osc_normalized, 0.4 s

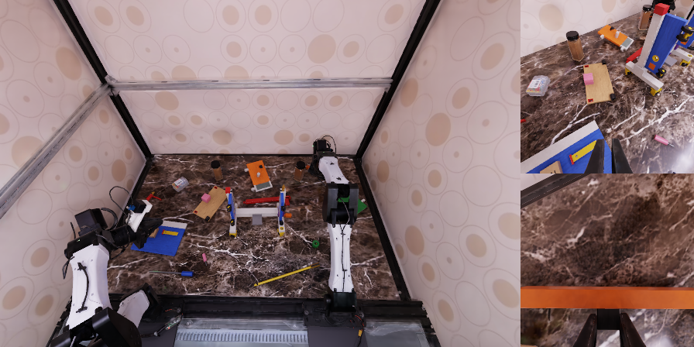R 589 -347 33, 41 -23 -88, -49 -87 0, 19. L 235 294 199, 68 -55 -49, -63 -78 0, 9. Camera -121 -72 885, 64 2 -77, 2 -100 -1

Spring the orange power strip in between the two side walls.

[0.002, 0.002, -0.008, -0.011, 0.001, -0.003, 1.00, 0.000, 0.000, 0.000, 0.000, 0.000, 0.000, 0.83]
